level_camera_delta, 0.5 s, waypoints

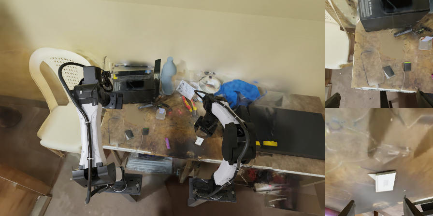R 230 911 411, -11 98 -15, 83 1 -55, 55. L -214 667 446, 3 88 48, 100 -1 -5, 92. Camera 970, 2 85 53, 100 -2 0

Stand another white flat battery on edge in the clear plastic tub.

R504511492496499499501 L500500500
